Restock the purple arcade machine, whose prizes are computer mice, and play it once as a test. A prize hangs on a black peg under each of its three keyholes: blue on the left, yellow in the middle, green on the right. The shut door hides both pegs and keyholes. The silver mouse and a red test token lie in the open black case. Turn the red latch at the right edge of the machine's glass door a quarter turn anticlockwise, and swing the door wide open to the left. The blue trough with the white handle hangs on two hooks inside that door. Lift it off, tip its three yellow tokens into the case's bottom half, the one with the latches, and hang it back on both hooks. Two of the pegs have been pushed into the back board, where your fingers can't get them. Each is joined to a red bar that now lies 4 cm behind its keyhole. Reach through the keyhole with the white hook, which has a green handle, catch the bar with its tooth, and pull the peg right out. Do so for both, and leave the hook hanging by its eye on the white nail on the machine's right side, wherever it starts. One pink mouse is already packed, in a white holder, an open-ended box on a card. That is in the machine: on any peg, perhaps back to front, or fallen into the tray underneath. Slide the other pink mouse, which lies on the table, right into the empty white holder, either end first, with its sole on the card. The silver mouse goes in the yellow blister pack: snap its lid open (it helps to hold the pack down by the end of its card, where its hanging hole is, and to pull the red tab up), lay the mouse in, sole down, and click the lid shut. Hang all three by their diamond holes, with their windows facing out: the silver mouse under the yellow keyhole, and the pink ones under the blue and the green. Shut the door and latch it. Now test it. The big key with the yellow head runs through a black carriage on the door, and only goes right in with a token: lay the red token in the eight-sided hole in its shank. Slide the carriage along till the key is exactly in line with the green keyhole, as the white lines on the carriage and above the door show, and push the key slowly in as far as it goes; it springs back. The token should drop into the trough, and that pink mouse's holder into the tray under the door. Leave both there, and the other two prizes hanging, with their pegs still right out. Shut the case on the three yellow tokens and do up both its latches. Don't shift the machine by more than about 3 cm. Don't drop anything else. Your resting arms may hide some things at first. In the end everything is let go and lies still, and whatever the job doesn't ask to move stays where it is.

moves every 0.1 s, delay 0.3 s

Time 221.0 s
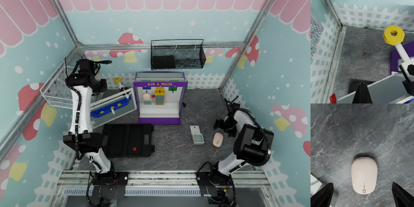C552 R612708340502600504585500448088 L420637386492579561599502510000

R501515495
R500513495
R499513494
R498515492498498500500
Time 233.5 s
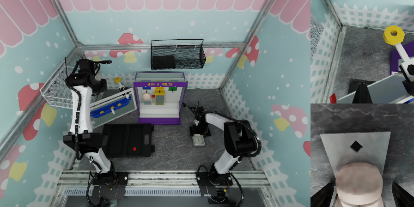C552 R576719341501600496600499499088 L420637386492579561599502510000

R499499491500500501500
R499499487498500500500
R500498487
R500497490
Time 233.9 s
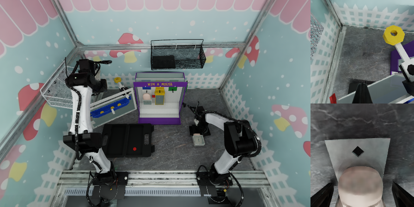C552 R576719342501600498600499499088 L420637386492579561599502510000

R501495488
R500494488
R500493487
R500493488
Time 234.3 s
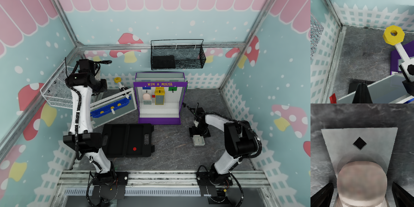C552 R576720339501600497600499500088 L420637386492579561599502510000

R501495490
R501496493
R501497494
R501497494
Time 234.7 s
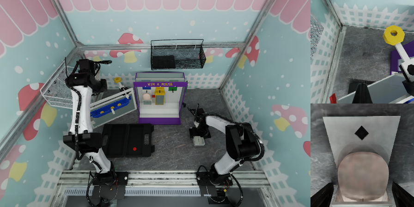C552 R576718337500600497600500501088 L420637386492579561599502510000

R501497494
R500497495
R500498497
hold
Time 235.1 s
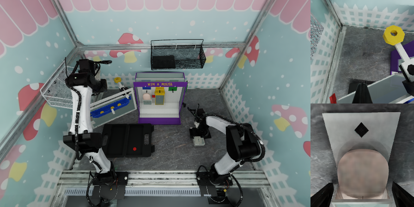C552 R576718336501600497600499501088 L420637386492579561599502510000

hold
hold
hold
hold
